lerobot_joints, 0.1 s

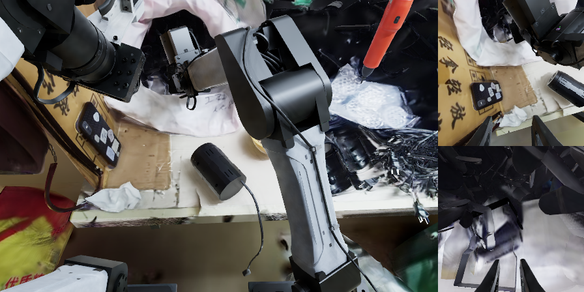R joints 28 127 86 0 18 16, 540 58 63, 78 7 -62, 7 -100 -3, 24. L joints -10 63 77 -68 -5 12, 266 137 276, 59 -1 -81, -29 -94 -20, 46. Camera -83 -4 552, 62 -2 -78, -2 -100 1
{"right_j1.pos": 28.1, "right_j2.pos": 127.3, "right_j3.pos": 86.5, "right_j4.pos": 0.5, "right_j5.pos": 17.8, "right_j6.pos": 16.2, "right_grip.pos": 26, "left_j1.pos": -10.3, "left_j2.pos": 63.4, "left_j3.pos": 77.3, "left_j4.pos": -68.2, "left_j5.pos": -5.3, "left_j6.pos": 12.2, "left_grip.pos": 49}

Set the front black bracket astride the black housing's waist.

{"right_j1.pos": 27.7, "right_j2.pos": 129.3, "right_j3.pos": 89.2, "right_j4.pos": -1.0, "right_j5.pos": 18.5, "right_j6.pos": 17.7, "right_grip.pos": 26, "left_j1.pos": -10.3, "left_j2.pos": 63.4, "left_j3.pos": 77.3, "left_j4.pos": -68.2, "left_j5.pos": -5.3, "left_j6.pos": 12.2, "left_grip.pos": 48}
